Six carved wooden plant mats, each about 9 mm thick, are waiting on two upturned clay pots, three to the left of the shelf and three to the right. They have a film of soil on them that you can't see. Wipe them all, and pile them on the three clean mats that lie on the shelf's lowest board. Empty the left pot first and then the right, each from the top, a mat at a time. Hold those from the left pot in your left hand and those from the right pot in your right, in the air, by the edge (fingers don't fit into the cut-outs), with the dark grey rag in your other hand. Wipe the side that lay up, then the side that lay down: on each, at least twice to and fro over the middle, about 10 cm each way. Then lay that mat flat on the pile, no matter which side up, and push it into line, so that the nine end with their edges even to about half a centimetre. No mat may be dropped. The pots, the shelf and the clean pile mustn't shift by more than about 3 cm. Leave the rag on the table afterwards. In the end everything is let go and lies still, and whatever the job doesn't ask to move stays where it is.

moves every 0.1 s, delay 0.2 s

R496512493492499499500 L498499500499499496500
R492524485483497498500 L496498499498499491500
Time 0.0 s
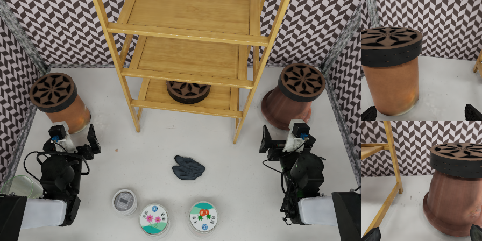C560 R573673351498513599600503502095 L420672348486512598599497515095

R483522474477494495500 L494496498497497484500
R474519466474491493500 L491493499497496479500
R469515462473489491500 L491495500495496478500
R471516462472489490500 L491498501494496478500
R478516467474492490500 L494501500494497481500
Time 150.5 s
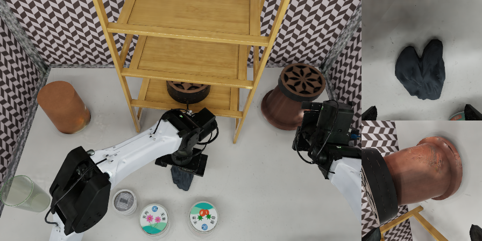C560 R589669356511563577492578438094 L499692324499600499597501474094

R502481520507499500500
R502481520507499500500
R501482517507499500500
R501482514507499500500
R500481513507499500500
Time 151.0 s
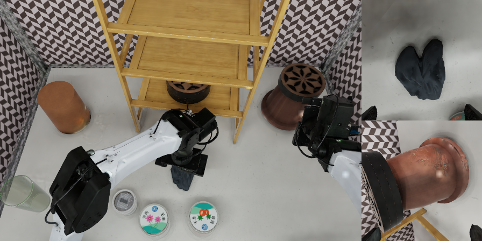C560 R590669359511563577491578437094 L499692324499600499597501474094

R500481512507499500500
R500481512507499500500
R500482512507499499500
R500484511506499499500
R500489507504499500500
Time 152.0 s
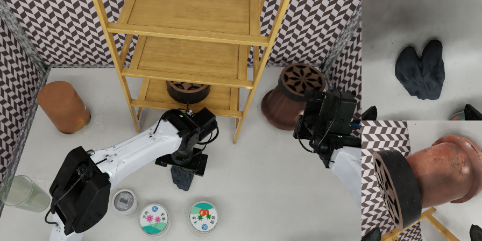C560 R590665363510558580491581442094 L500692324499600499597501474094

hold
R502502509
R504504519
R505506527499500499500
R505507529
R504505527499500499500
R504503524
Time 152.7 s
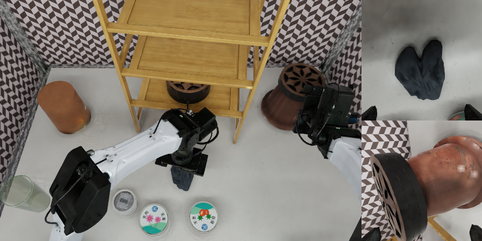C560 R591667370510560580491580441094 L500692324499600499597501474094

R503506516498500499500
R502510508497500500500
R501515502496500500500
R501517499495500500500
R500519494494500500500
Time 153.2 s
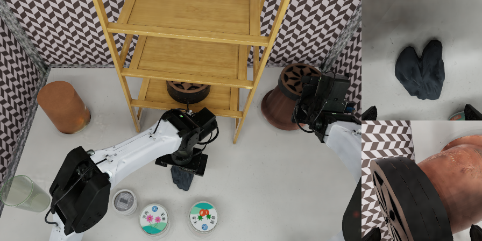C560 R592669377510560579491580440094 L500692324499600499597501474094

R499521488494500500500
R498520480494500500500
R497522471493500500500
R496521464492500500500
R495521460490500501500
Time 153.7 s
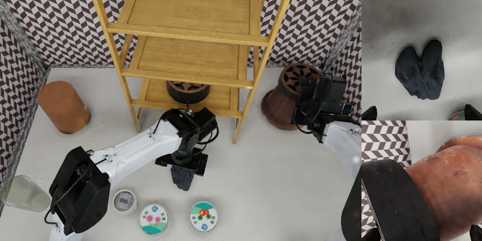C560 R592671376510560579491580441095 L500691324499600499597500474094

R496520466490500501500
R497521472490500501500
R497520477491500501500
R497520478491500500500
R498507479494500500500 L502506502500499499500
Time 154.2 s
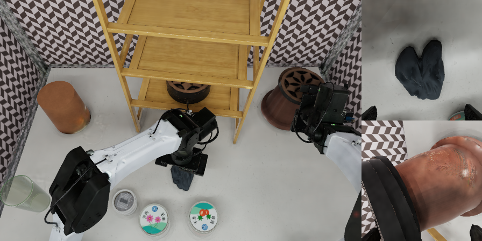C560 R592671371510561579491580440095 L500691324499600499597500474094

R498495480498500500500 L504510504501499498500
R498480484504500499500 L503516504501498498500
R499466490510500498500 L501522502
R499466494511500498500 L498524499
R499470492516500497500 L497527498498498502500
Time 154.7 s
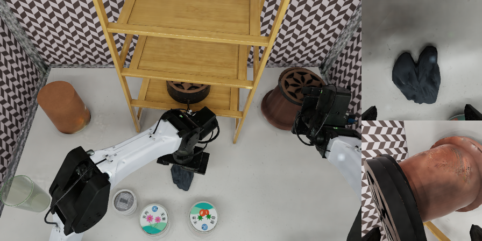C560 R591666368510558581491582443095 L501693326502600502597498474094

R499476488520500497500 L496530497498497502500
R498477486524500496500 L494534496497497503500
R499470490528500496500 L493537495496498504500
R500464497532500495500 L493534496496498504500
R500463501534500495500 L493533494496498505500
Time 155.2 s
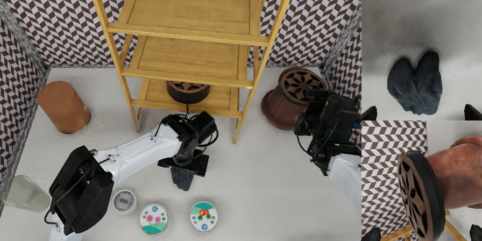C560 R591660364512540591494592461095 L501697326503600503597498475094

R501472505532500495500 L492529493495498505500
R501483508529500496500 L492526494495499505500
R501495506521500497500 L492523495496499504500
R500496502514500498500 L492523494496499504500
R500491499511500499500 L493522493496499504500
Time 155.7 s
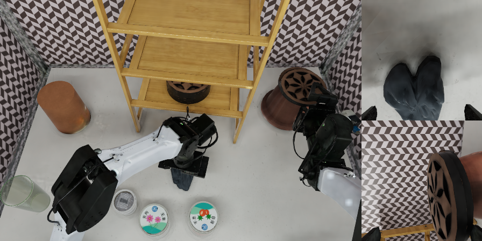C560 R591657367513511599498599489095 L502700326503600503597498475094

R500494498508500499500 L492522493495499505500
R500504498504500500500 L493519494496499504500
R500510498 L495513496497499503500
R500511497 L497504498
R499510496
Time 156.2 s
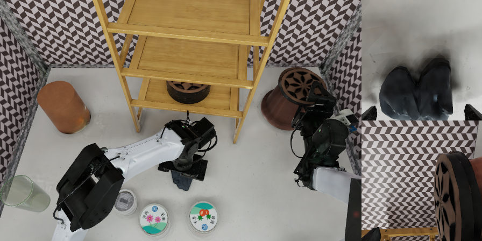C560 R592655369513501599500600499095 L500705324499600499597501475094

R499508496
R499506495
R499506495
R499507495
R499507495
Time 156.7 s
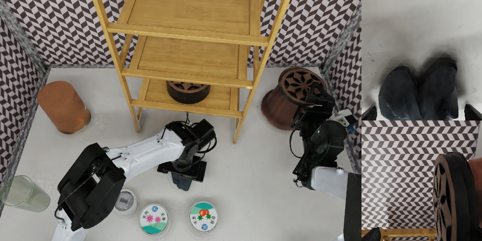C560 R592656369513500599500600500095 L500706324499600499597501476094

R499507496
R500503498
hold
hold
hold
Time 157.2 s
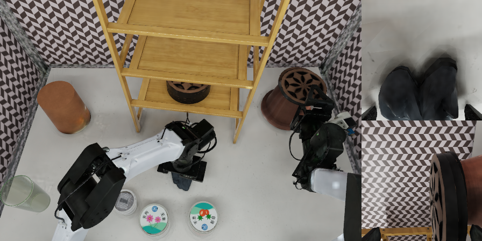C560 R591658368513501599499600499095 L500706324499600499597501476094

hold
hold
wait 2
R498497488
R497495475
R496494469492500500500
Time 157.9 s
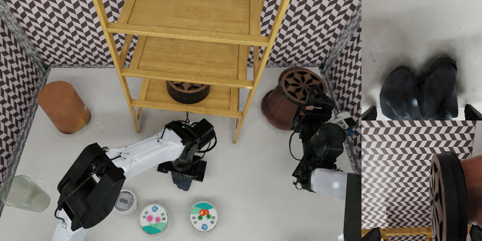C560 R591658367513502599499600498095 L500705324499600499597501476094

R495490471487500501500
R496497479480500502500
R497515485473500503500
R498528491468500504500
R498529492467500504500
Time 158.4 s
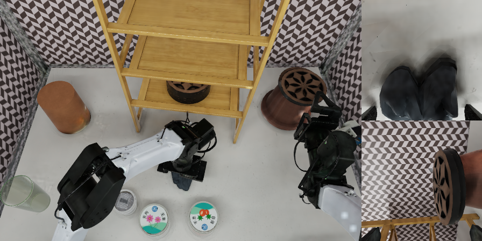C560 R590653357513512598497599488095 L500705324499600499597501476094

R497526492467499503500
R497522493468499503500
R498518497475499502500
R498519501480499502500
R498521502484499501500
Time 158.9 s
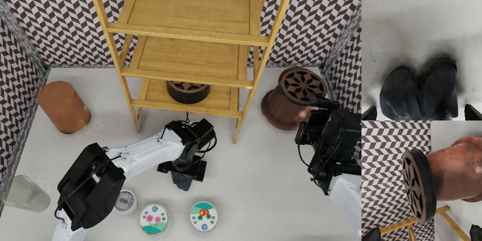C560 R590659358512545589492589456095 L500705324499600499597501476094

R499515503488499500500
R499505505492499500500
R500499506494499499500
R500498507496499499500
R500499507496499499500
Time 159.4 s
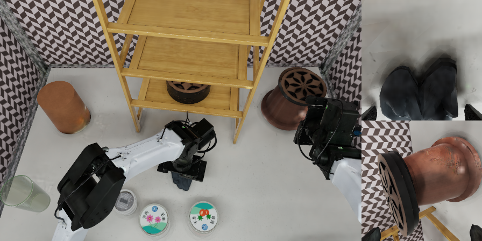C560 R590665359511556582491583445095 L500705324499600499597501476094

R499499505497499499500
R499497503
R499496501
R499495501
R499495501
